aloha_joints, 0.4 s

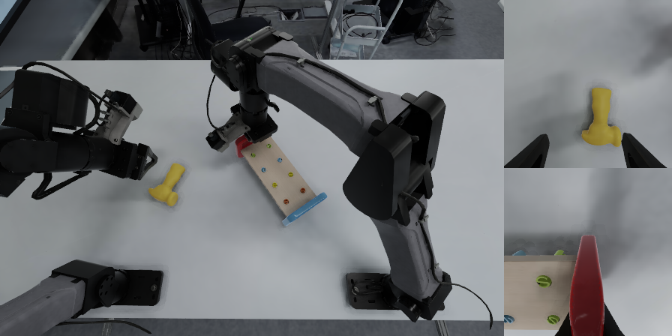R joints 42 137 129 -80 2 -81, 351 5 89, 3 1 -100, 84 54 3, 16. L joints -10 65 52 -49 4 7, 267 257 149, 43 -14 -89, -30 -95 0, 71. Camera 60 2 563, 40 1 -92, 1 -100 -1
[-0.168, 1.142, 0.903, -0.862, 0.072, 0.117, 0.77, 0.736, 2.383, 2.252, -1.401, 0.027, -1.419, 0.17]

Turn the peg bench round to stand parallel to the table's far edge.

[-0.267, 1.194, 0.729, -0.616, 0.051, 0.084, 0.76, 0.788, 2.391, 2.293, -1.475, 0.021, -1.599, 0.00]
